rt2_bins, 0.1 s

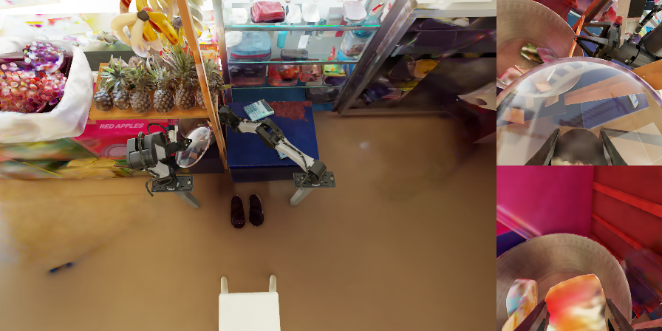R 450 202 207, 47 81 -36, 86 -51 -2, 51. L 243 304 283, 59 -57 -57, -18 -78 59, 40. Camera -338 -14 1498, 33 -1 -94, -3 -100 0

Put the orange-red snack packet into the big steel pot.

0 128 128 125 127 129 128 129 128 128 128 128 128 128 255
